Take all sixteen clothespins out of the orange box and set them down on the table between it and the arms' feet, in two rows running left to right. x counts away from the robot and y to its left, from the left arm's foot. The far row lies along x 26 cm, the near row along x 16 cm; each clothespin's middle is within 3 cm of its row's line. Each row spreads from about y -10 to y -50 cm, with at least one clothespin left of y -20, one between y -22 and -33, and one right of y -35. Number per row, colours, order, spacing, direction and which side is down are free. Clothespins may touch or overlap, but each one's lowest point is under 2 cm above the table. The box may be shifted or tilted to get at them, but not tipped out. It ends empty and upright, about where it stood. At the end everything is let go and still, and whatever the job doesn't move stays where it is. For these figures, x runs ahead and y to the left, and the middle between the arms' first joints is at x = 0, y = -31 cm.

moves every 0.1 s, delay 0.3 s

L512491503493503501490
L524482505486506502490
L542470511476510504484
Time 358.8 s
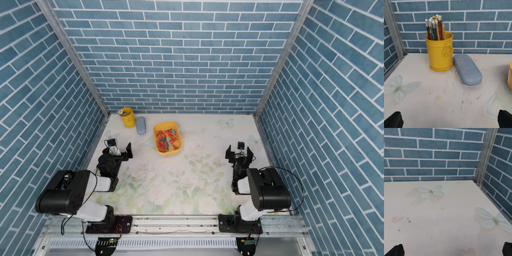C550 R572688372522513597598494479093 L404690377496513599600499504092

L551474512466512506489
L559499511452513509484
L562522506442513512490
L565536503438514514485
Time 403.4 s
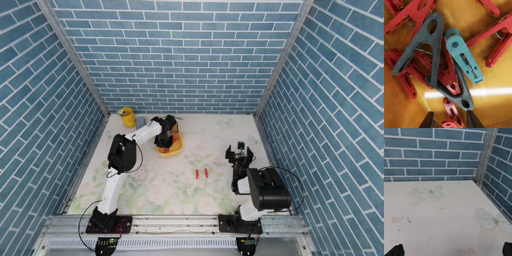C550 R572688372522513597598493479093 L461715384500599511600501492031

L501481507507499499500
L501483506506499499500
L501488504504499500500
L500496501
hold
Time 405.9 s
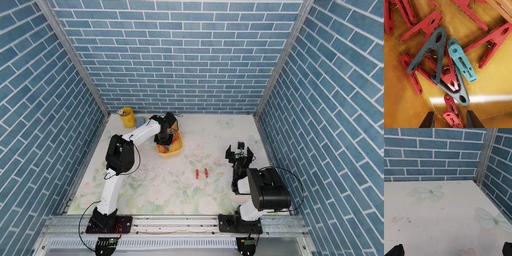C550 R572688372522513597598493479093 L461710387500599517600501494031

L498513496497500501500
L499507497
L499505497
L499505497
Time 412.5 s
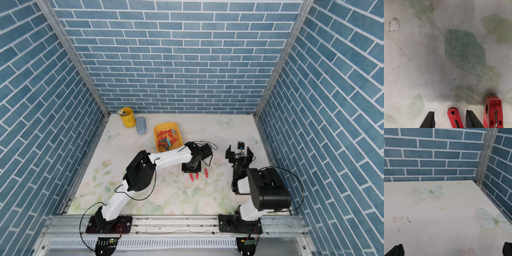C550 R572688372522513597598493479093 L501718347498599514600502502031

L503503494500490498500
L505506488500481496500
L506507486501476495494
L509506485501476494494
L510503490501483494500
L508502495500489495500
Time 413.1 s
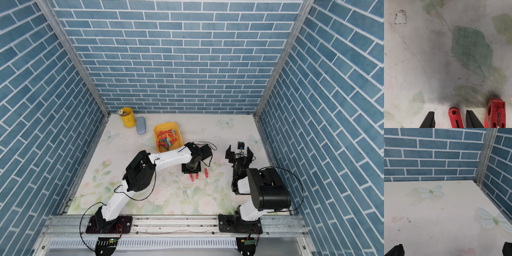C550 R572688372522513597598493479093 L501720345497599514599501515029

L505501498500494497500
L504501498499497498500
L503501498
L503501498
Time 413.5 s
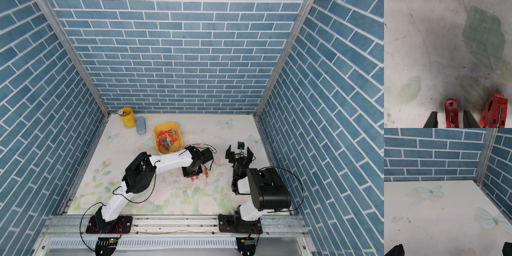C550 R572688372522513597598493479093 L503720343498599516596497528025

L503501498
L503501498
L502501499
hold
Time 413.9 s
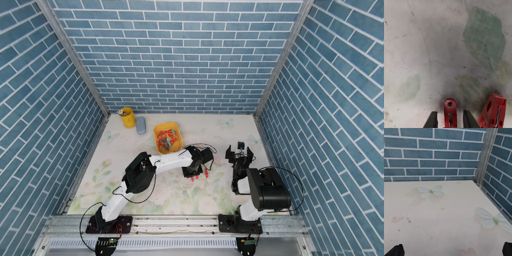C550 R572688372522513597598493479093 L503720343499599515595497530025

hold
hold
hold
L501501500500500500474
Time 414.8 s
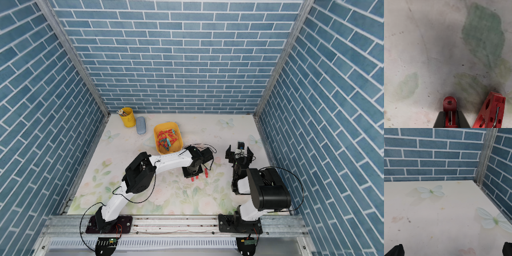C550 R572688372522513597598493479093 L504720343499599515595496530011

L497490506
L494489512500504500490
L489492514499509501490
L485499515499513502490
L486504515499515502490
L490505509499512501490
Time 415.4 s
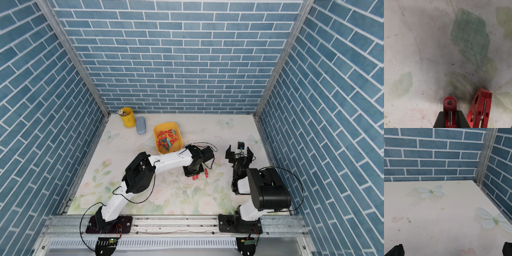C550 R572688372522513597598493479093 L505718344502599515596494527011

L493507504499509501490
L495505501500505501490
L495503501500503501490
L495503501500502501514
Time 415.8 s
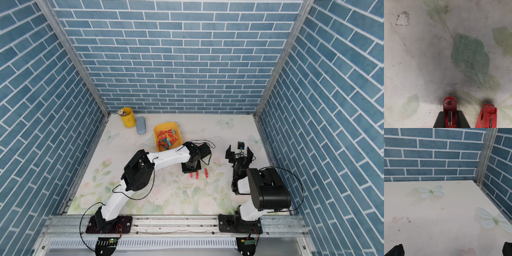C550 R572688372522513597598493479093 L502719348502599515598495517011

L494503501500501501514
L494503500500501501512
L493502500
L495500501
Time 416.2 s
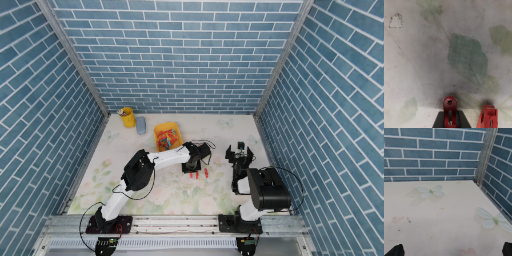C550 R572688372522513597598493479093 L503720348503599515599495515023

L498497503
L499496503
L499496502
L499498501
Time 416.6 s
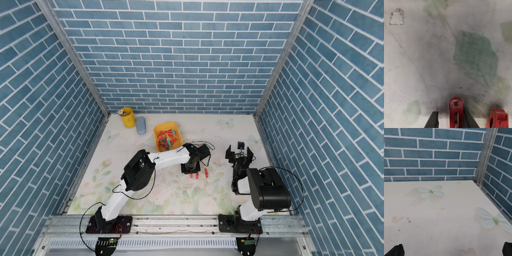C550 R572688372522513597598493479093 L501721348502599514599496514024

hold
hold
hold
hold
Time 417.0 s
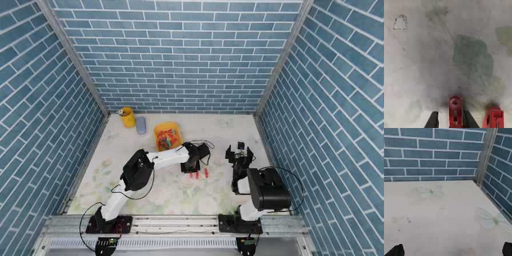C550 R572688372522513597598493479093 L501720348503599515599495514024

hold
L500494500
L500487499
L495470503500502501500
L491452508500504500500
L480443521501506500490
L468443529500508500490
L456456534499510502494
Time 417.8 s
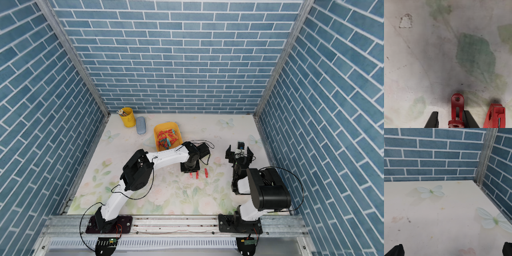C550 R572688372522513597598493479093 L500716349502599514599496513024

L451469535498511504500
L452481535497513504500
L455485537498515503500
L456490539498516501500
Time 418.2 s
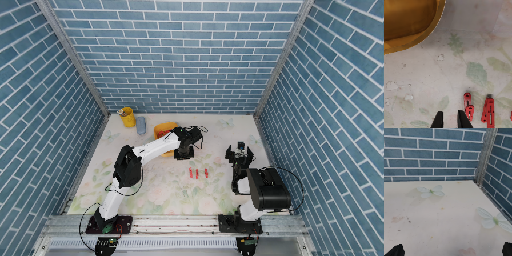C550 R572688372522513597598493479093 L488700362504599517599495509014

L457495540498516500500
L459504540498516500500
L462512540498516500500
L474523531497515501500
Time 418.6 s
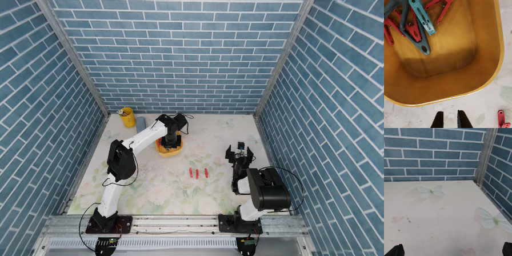C550 R572688372522513597598493479093 L473696375503599517600497501014

L485532524496514501500
L499532514496512500500
L509528510497509498500
L512521506498506498500
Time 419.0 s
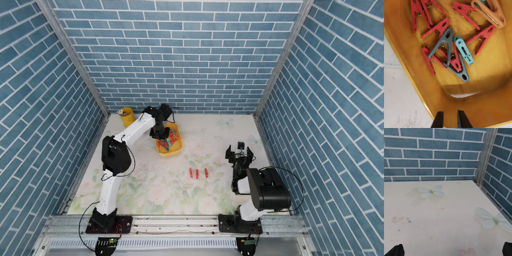C550 R572688372522513597598493479093 L456697388502599516599499490014

L511517504498504498500
L510515503498503498500
L509515502498502498500
L509515502498502498500
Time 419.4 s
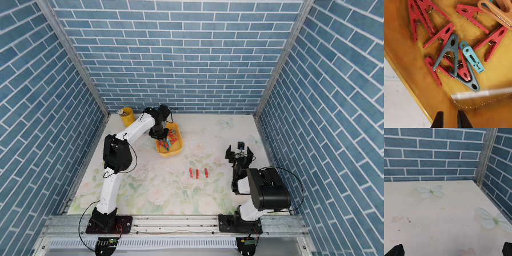C550 R572688372522513597598493479093 L456700390503599516599499483014

L509515501497501498500
L507514500497501499500
L505509500
L504500501
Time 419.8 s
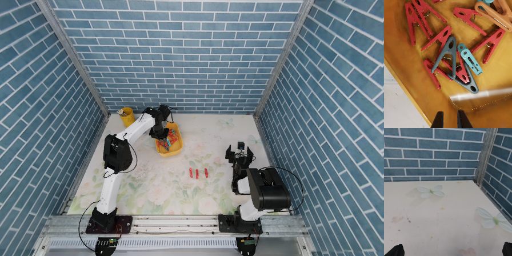C550 R572688372522513597598493479093 L457702390504599515598498482014

L503495502
L502495502
L500497500
L500497500
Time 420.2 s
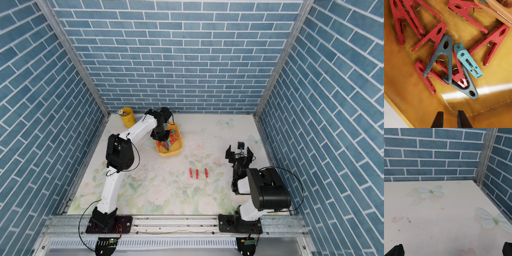C550 R572688372522513597598493479093 L458705390504599512598498482014

L500497500
L500497500
L499498499
hold
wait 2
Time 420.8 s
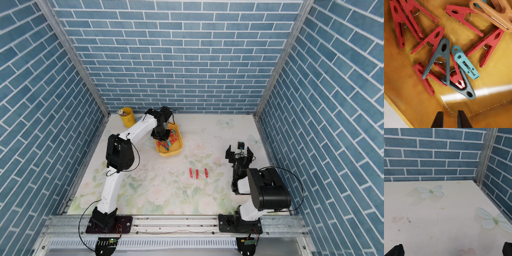C550 R572688372522513597598493479093 L458704390505599513598497482014

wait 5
L500506504501500500500
L501512510502500499500
L502518514503500499500
L502525516503500499500
L502527513
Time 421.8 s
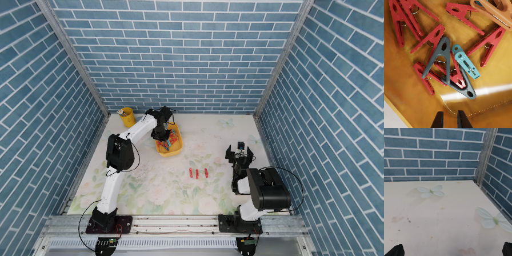C550 R572688372522513597598493479093 L458705390505599513598497482014

L501528511
L500526508
L499525506499500500500
L498522504
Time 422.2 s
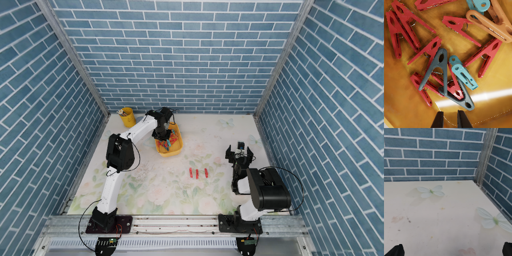C550 R572688372522513597598493479093 L460707393507598517598496481014

L498519504
L498515504
L498513504
L498513504
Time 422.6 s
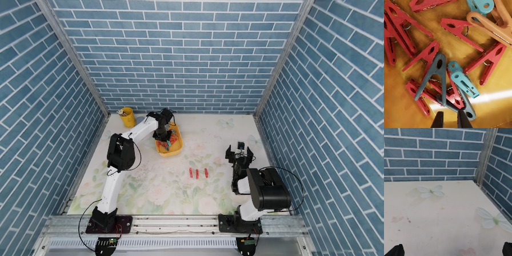C550 R572688372522513597598493479093 L460710394507598517598496481014

L498513503
L498513503
L498511502
L500505501
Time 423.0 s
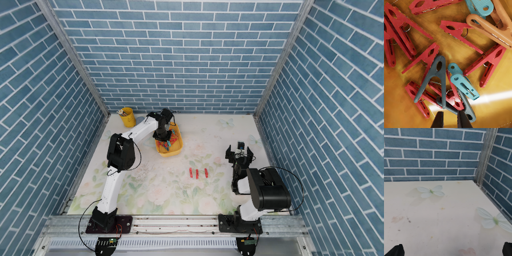C550 R572688372522513597598493479093 L460711394507598518598496481014

hold
L502498501
L501498500
L501498500
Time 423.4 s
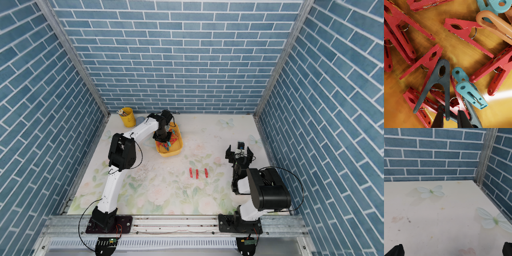C550 R572688372522513597598493479093 L459714395506599516598497481014

L501498500
L501498500
L501498500
L501498500
L501498500
L501498500
L501498500
L500498500
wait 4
L500503499500500501500
L500507499499500501500
L499511498498500501500
L498514498497500502500
L498514497497500502500
L499514497497500502500
L498512498
L498510498
L498510498
L498509498
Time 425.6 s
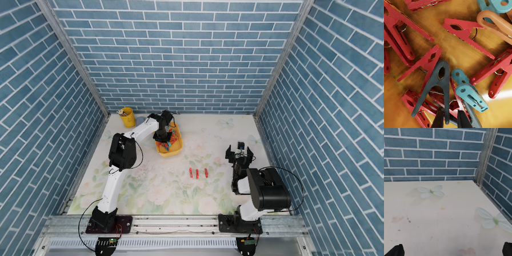C550 R572688372522513597598493479093 L459715395506599515598497481014

L498508498
L498505499
hold
hold
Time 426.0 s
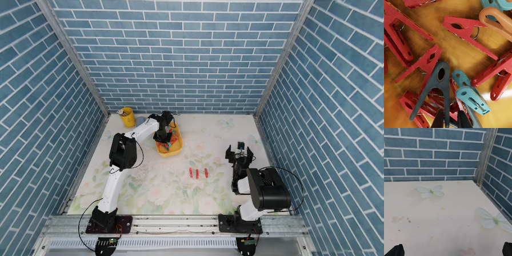C550 R572688372522513597598493479093 L459717394506599514598497481014

hold
L500500501500500500485
L500499501500500500485
hold
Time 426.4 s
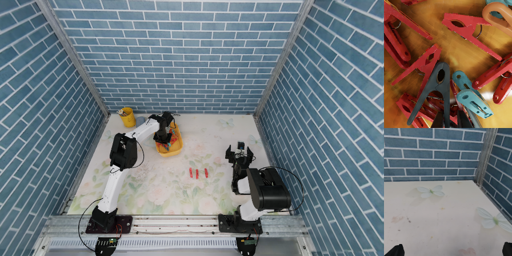C550 R572688372522513597598493479093 L459718394505599514598497481014

hold
L499502498
L499501499
hold
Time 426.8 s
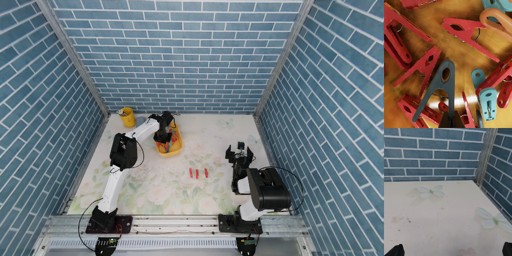C550 R572688372522513597598493479093 L459717395506599514598497481004

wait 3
L501491501502500499497
L502481503504500498497
L503464505508500496497
L503447507511500495497
L510429495511500495497
L517416483509500496497
L527425462506499497497
L535441444503498498497
L536466429499496500497
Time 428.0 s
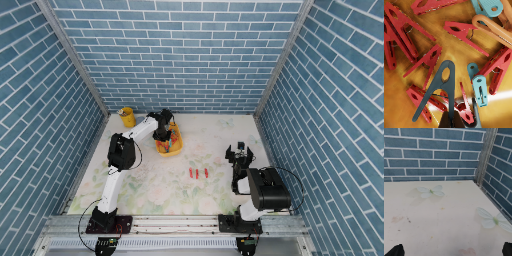C550 R572688372522513597598493479093 L460706394507598518598496480004

L533483425498494501497
L530498429498493501497
L529504434500491500497
L530510441501491498497
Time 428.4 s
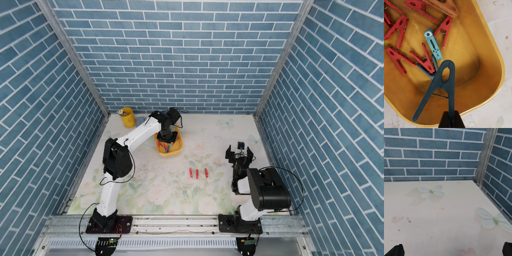C550 R572688372522513597598493479093 L474694374508598518597496477004

L532514446503490497497
L528520457504490496497
L524524466504490496497
L516523482504491495497
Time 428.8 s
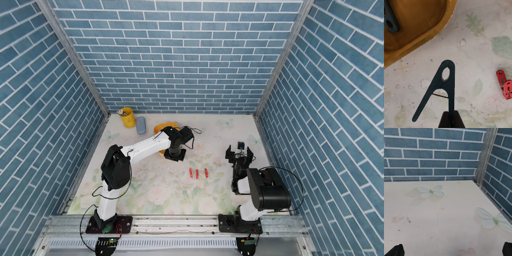C550 R572688372522513597598493479093 L484702350503599511598500478004

L511521494504492495497
L507518502504493495497
L505516503503495496497
L503513503503496498497
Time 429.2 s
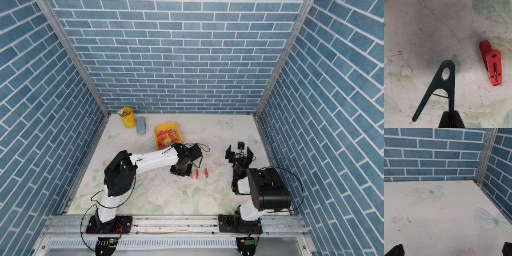C550 R572688372522513597598493479093 L490712339503599511598499482003

L501510503502497499497
L500507502502497499515
L499505501502498499515
L498504500501498500511
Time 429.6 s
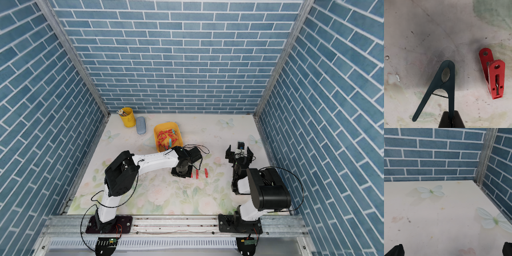C550 R572688372522513597598493479093 L491716340505599513599497485003

L498502501
L498501501
L498501501
L498501500
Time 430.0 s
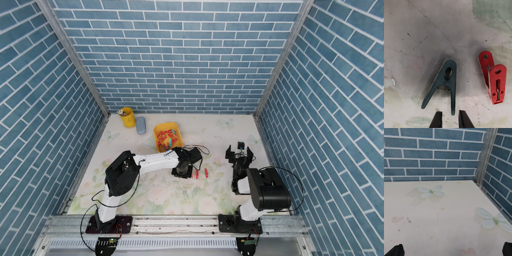C550 R572688372522513597598493479093 L491717340505599513599497485017

L498501500
L498501500
hold
hold
hold
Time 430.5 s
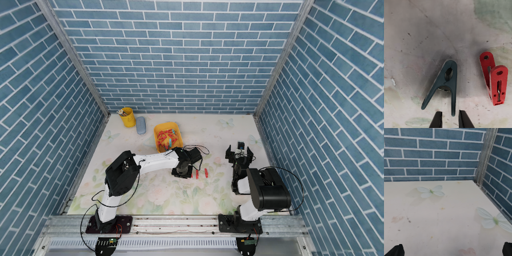C550 R572688372522513597598493479093 L491717340505599514599497487017

hold
L500492500500499500500
L500485500500498500500
L494470510500492499500
L489456520501487499500
L478450540501482498514
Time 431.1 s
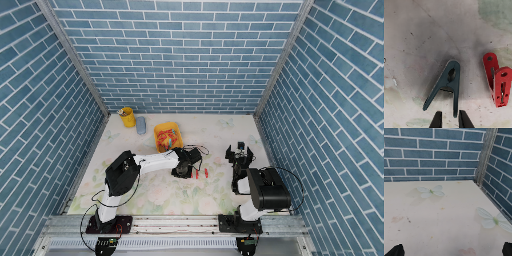C550 R572688372522513597598493479093 L490717340504599514599498488017

L465451554500478499514
L454461562499476500508
L452473562498475501500
L455492555496477503500
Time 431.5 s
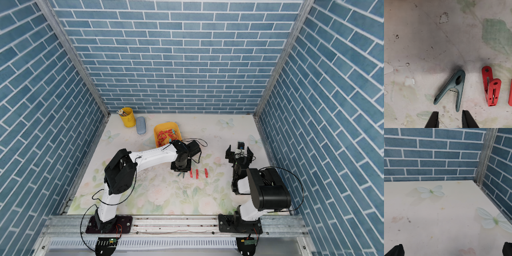C550 R572688372522513597598493479093 L487706351505599516600495504030

L459503549495478503500
L469510535495480503500
L478511526497481502500
L489512512497486501500
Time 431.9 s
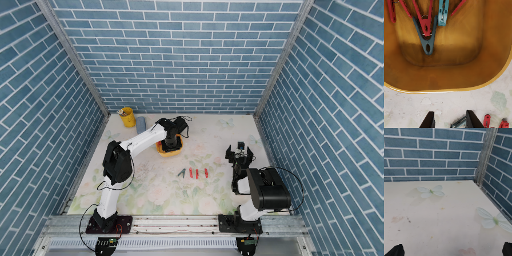C550 R572688372522513597598493479093 L474699374501598519595493531031

L497512504498490501500
L500507500498494500500
L501503500499497500500
hold
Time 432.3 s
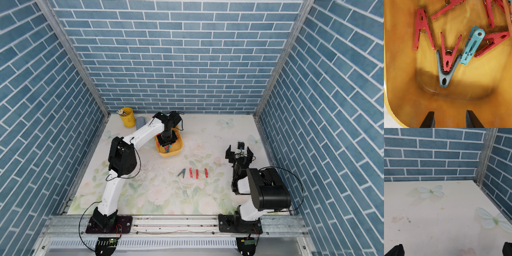C550 R572688372522513597598493479093 L468703381497599516588495546031

hold
hold
hold
hold
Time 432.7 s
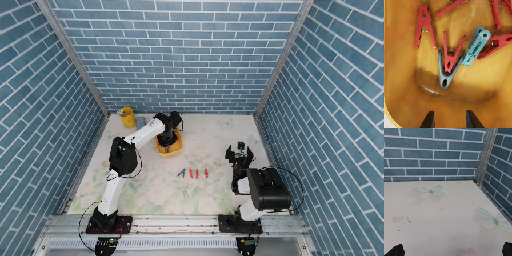C550 R572688372522513597598493479093 L468704381497599516587495549031

hold
hold
hold
hold
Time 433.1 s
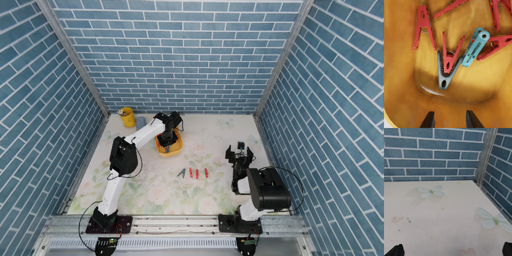C550 R572688372522513597598493479093 L468704381497599516587495549031

hold
hold
hold
L499511502496500498505
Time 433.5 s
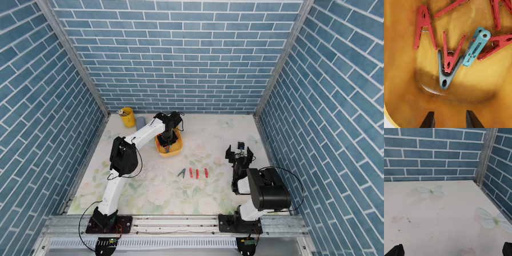C550 R572688372522513597598493479093 L468704381496599515587496549031

L497521505491501495505
L497530505488502493500
L495535505487502493500
L496528502489502494500
L500519500492503494500
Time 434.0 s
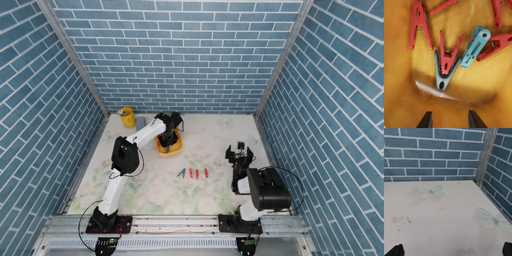C550 R572688372522513597598493479093 L469709382499599510587496549035

L503509498495503495500
L503504499497503495500
L501502500499502496500
L500502500499501497500
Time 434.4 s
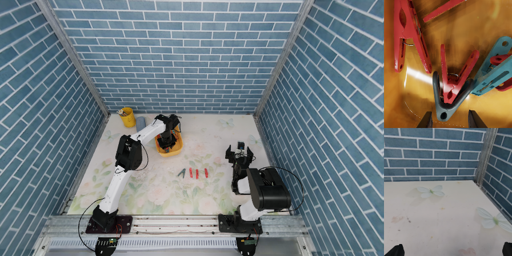C550 R572688372522513597598493479093 L467717383502600501587498549035

L499502501
L499502500
L499502500
L499502500
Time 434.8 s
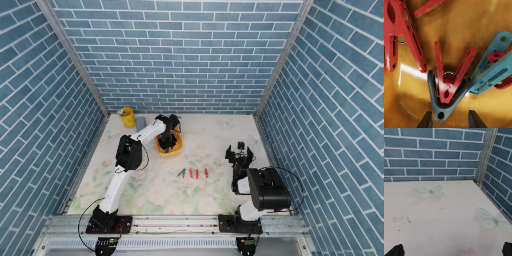C550 R572688372522513597598493479093 L468717383504600500588497548035

L498502500
hold
hold
L501498501
